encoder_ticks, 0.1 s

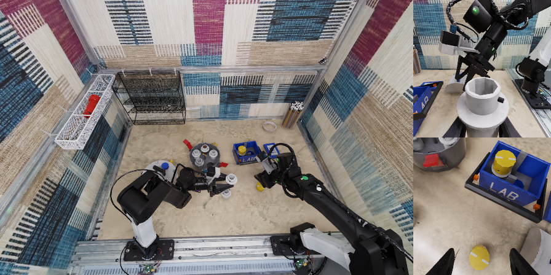R joints 16 60 37 -26 -9 -17, 279 -197 122, 57 33 -75, 57 -82 7, 63. L joints -39 102 29 78 51 -3, 218 -39 169, 0 -100 5, -100 0 0, 36. Camera -113 60 882, 63 -1 -78, -3 -100 -1
2234,2731,2473,1758,1944,1859,63,1602,3211,2375,2934,2628,2016,36

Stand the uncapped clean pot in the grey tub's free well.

2335,2769,2717,1519,2018,1988,63,1602,3211,2375,2934,2628,2016,21
